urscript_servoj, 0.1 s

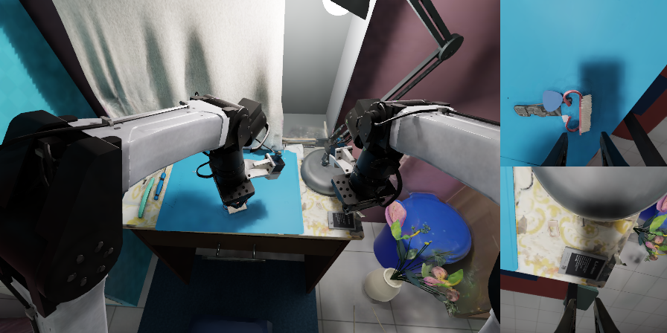R joints 7 108 77 -61 0 -10, 333 -189 71, -3 0 -100, 28 -96 0, 19. L joints -25 118 89 -60 0 38, 351 63 57, 0 -1 -100, -90 -44 0, 34. Camera 62 -7 570, 59 7 -80, 7 -100 -3
servoj([0.1206, 1.8765, 1.3479, -1.0687, 0.0037, -0.1685]) # right
rq_move(203) # right
servoj([-0.4421, 2.0601, 1.5473, -1.0557, 0.0070, 0.6708]) # left
rq_move(165) # left

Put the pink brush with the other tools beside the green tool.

servoj([0.1205, 1.8584, 1.3572, -1.0700, 0.0050, -0.1770]) # right
servoj([-0.4453, 2.0658, 1.5469, -1.0555, 0.0070, 0.6761]) # left
rq_move(163) # left
